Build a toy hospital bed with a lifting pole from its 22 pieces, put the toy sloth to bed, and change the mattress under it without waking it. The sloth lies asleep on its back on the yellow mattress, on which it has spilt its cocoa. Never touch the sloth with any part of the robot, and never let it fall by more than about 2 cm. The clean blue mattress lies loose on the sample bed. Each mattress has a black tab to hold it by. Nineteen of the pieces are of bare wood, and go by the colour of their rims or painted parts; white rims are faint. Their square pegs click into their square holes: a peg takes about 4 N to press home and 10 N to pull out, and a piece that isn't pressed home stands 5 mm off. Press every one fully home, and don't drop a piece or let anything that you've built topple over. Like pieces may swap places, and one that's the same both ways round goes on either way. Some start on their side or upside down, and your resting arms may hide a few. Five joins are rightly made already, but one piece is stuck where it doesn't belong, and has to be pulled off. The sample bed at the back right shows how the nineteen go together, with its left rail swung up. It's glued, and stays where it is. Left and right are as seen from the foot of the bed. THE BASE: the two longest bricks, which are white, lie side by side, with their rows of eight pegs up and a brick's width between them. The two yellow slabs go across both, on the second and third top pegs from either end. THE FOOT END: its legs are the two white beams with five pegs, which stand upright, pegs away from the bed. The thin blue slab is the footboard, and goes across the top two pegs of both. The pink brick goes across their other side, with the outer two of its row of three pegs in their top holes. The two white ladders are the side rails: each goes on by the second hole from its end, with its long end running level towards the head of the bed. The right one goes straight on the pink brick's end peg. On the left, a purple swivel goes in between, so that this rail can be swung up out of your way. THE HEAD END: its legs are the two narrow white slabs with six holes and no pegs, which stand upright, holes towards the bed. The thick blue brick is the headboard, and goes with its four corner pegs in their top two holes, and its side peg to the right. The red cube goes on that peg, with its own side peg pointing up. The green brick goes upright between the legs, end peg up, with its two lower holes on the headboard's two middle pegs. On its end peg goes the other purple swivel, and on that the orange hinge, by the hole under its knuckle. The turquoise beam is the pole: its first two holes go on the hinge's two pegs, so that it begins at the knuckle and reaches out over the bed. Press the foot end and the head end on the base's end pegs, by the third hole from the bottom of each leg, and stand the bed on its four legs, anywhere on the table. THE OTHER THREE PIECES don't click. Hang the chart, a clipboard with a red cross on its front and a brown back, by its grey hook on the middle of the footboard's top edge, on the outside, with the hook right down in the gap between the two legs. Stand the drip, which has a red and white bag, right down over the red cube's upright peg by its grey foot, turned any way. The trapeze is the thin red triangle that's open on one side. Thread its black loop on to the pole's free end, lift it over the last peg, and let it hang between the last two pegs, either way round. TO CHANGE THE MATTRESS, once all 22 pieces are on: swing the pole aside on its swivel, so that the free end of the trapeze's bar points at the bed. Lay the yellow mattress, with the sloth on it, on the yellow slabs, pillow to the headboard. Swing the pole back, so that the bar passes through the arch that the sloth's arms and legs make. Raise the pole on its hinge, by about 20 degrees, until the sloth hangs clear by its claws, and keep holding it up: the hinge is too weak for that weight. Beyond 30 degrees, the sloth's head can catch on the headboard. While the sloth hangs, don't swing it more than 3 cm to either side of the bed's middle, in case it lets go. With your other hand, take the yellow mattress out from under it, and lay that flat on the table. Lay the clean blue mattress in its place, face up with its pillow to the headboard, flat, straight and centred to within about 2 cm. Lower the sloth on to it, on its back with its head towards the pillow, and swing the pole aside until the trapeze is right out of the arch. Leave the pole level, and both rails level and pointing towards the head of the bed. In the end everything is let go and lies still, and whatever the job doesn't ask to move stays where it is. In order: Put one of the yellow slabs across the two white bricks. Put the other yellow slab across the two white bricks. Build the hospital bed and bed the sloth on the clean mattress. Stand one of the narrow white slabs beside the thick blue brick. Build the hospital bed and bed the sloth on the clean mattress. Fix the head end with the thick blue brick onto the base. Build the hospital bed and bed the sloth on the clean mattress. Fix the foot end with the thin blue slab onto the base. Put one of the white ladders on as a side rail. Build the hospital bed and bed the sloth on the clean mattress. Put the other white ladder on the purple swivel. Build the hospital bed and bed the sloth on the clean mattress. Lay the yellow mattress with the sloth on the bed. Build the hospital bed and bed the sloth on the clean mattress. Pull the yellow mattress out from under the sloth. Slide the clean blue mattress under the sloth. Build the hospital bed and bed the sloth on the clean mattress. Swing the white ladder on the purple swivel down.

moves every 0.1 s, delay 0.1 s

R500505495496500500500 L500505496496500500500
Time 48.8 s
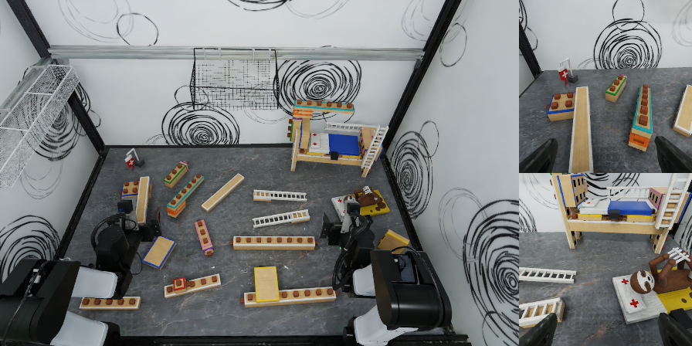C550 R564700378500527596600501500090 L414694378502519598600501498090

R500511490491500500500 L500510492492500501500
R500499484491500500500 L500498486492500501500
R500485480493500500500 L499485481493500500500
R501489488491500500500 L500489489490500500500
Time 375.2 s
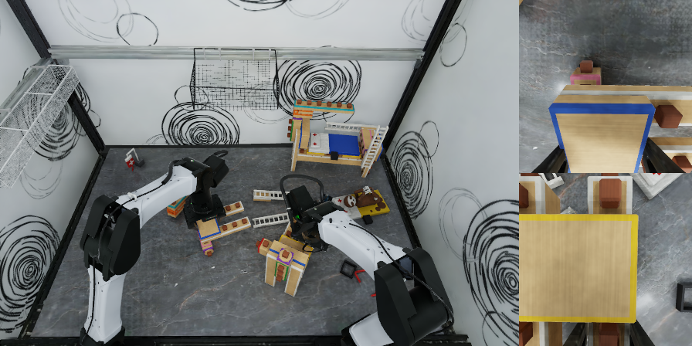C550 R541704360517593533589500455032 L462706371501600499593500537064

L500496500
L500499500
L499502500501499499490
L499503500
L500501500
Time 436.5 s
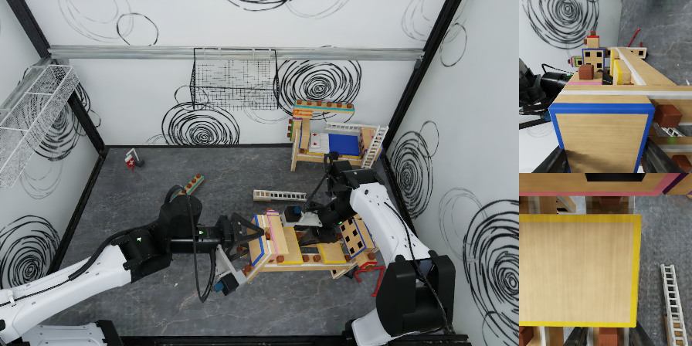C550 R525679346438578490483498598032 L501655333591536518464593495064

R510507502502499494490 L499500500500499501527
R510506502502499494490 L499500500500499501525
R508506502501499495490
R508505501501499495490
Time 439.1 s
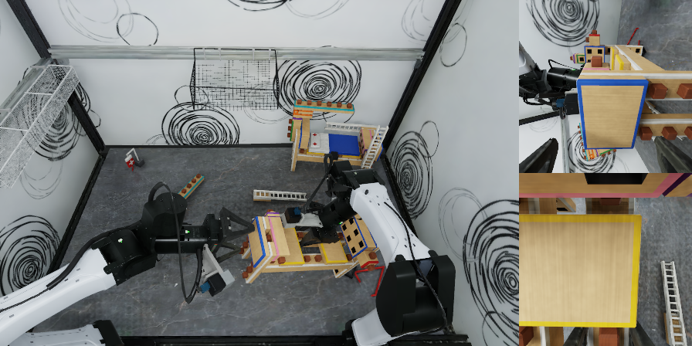C550 R526680346440580491482498598032 L493652332591537520463593494090

R505503501500500497490 L486473495494500503500
R505503501 L500462505489497500500
R503502500 L509461515482493498500
R502501500 L521473531472489497500
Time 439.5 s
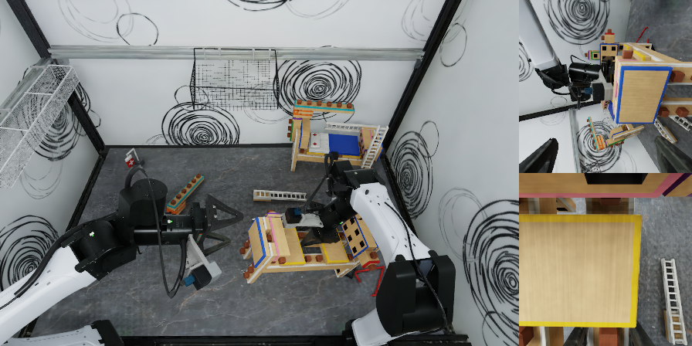C550 R527680346442581491482498598032 L490636331592534521467594493090

L529482543465485496500
L534490551461483494462
L535494556460481493462
L535501559460481492479
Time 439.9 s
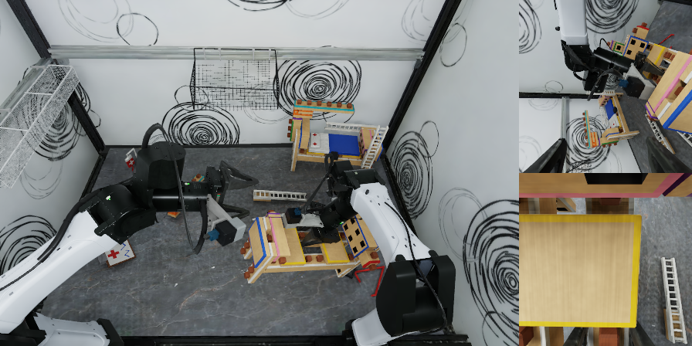C550 R528680346442581491482498598032 L500625344591533523476590465063

L534506561460480491500
L534518561460480492500
L534525562461481492500
L532537560462482494500
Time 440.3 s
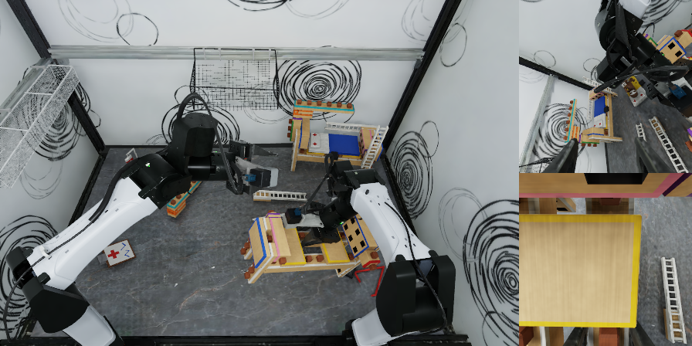C550 R528680346442581491482497598032 L512623362590533528493574433052

L530547559464483496500
L526559553466484499500
L523566548469486501500
L518573540472488504500
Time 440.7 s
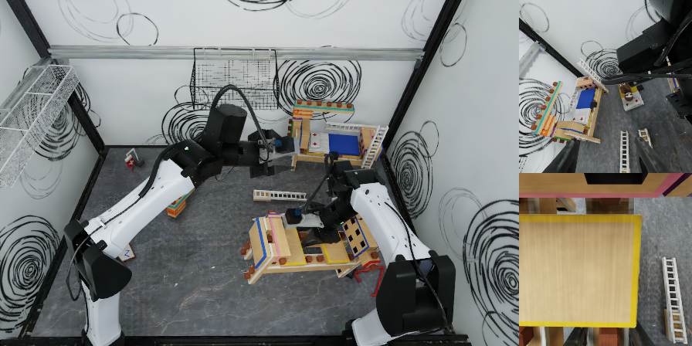C550 R528680346442581491482498598032 L522634378587538530508550414053

L515577534475490506500
L510581527478492508500
L507584521480494510500
L503586515481495512500
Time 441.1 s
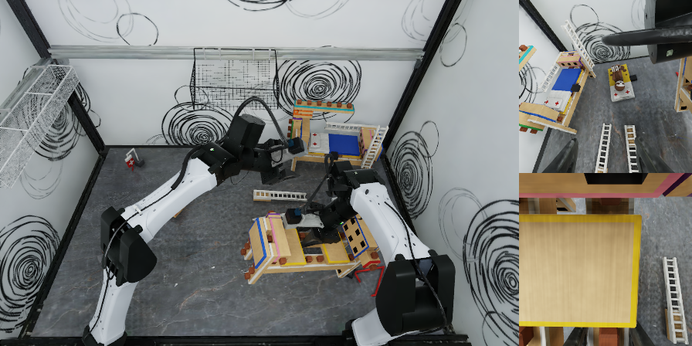C550 R528680346442581491482498598032 L527654386582550528513530406052

L500588511482496513500
L497589506483497513500
L494589503483498514500
L492590500484498514500
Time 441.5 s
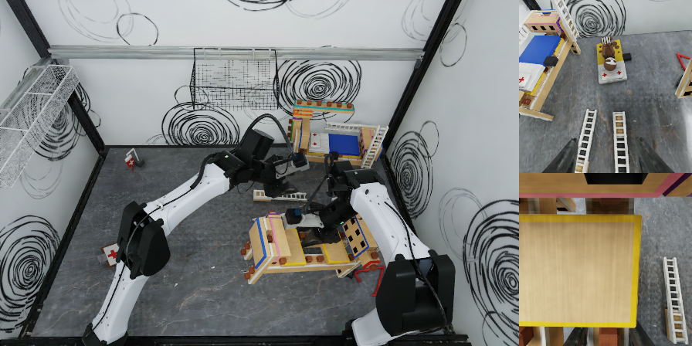C550 R528680346442581491482498598032 L528675388576561521513518402053

L491592498484498514500
L490586496485498513500
L490579496486498512500
L494567497489499509500
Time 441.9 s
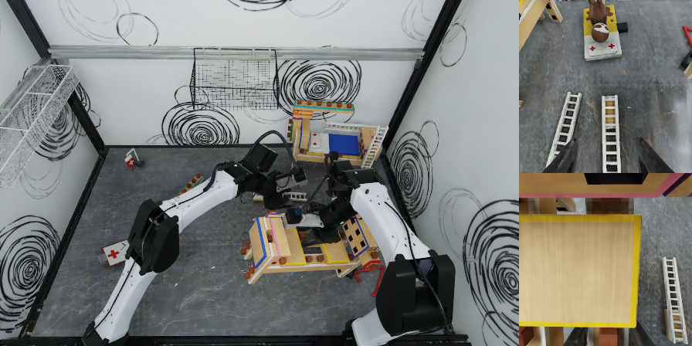C550 R528680346442581491482498598032 L527694387569571514512508401053

L497558497491499507500
L497546497493499505500
L497536498495499504500
L497529498496499503500
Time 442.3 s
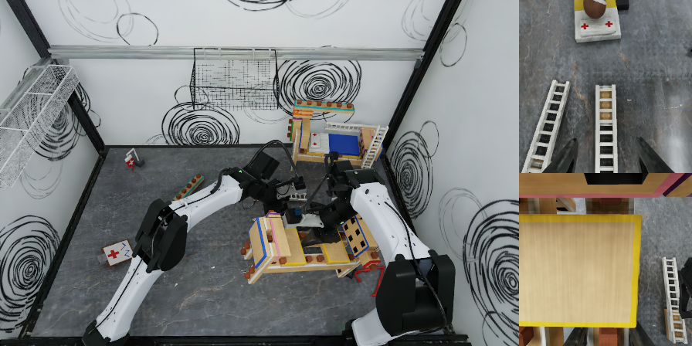C550 R528680346442581491482498598032 L527704387566574511512503401052

L497528498496499503500
L496528498496499504500
L496528497495499504500
L496528498495499504500
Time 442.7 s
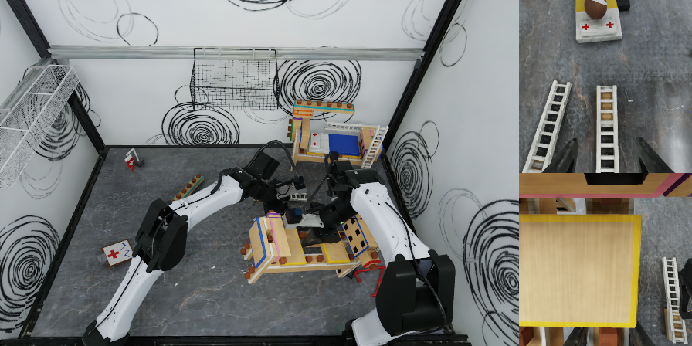C550 R528680346442581491482498598032 L527704387566574511513504401052

L496528498495499504500
L496528497495500504500
L496528497495500504500
L496528497495500504500
L496528497495500504500
L496527497496500504500
L497524497496500503500
L497516497497500502500
L497509498
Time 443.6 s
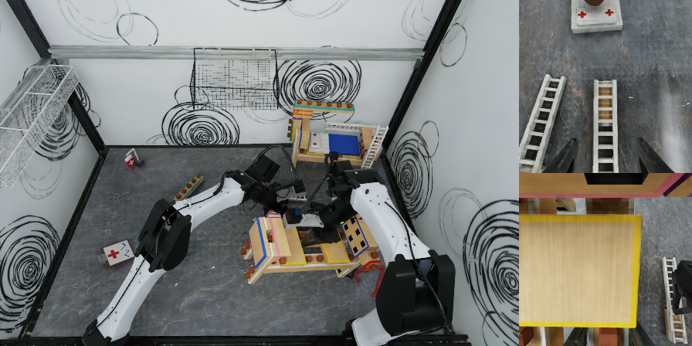C550 R528680346442581491482498598032 L527708387565576510513502401052

L498508498
L498508498
L497508498
L497508498
L498508498
L498508498
L498508498
L498508498
L498508498
L498508497
L497508498
L498507498
L499505499
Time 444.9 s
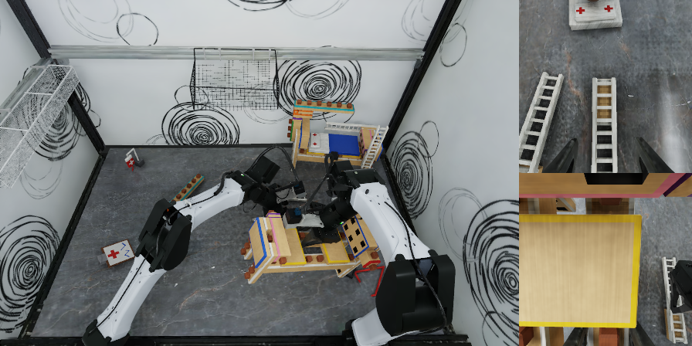C550 R528680346442581491482498598032 L526709387564576509513501401052

L499504499
L499503499
L499503499
L499503499
L502508501500499499500
L506514502
L507517502
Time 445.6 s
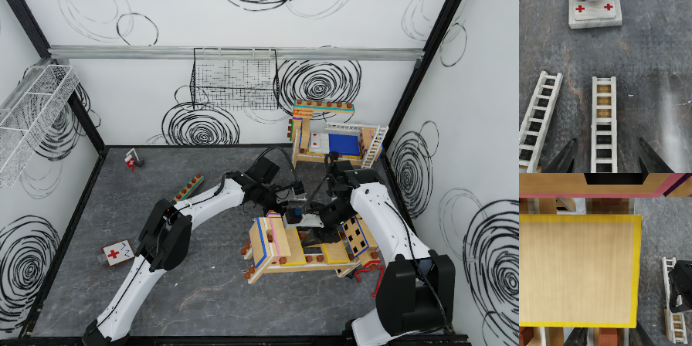C550 R528680346442581491482498598032 L527710387564576509513501401052

L507518502
L507515502
L508511502
L508510501
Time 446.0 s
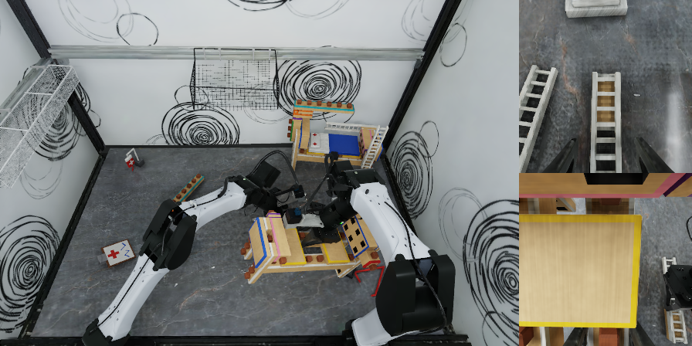C550 R528680346442581491482498598032 L527716388564576509514500401052

L507509500
L507508499
L507507500
L507507500
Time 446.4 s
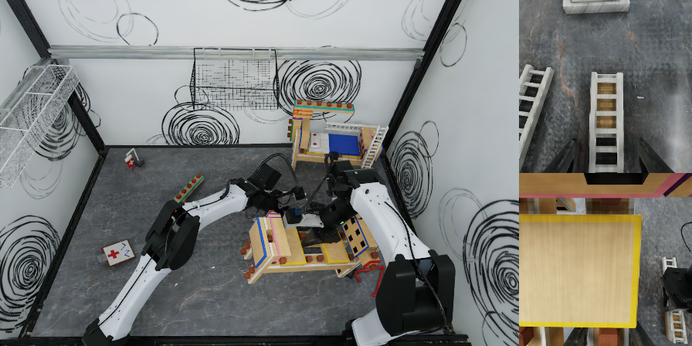C550 R528680346442581491482498598032 L528719388564576509514500401052

L507508500
L507507500
L506503501
L506499501
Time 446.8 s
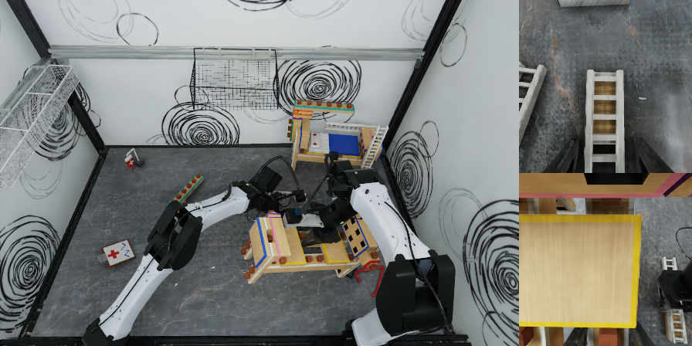C550 R528680346442581491482498598032 L529722387564577508514499401052

L505497502
L505497502
L505497502
L505497502
L505497502
L505497502
L505496502
L504496502
L504496502
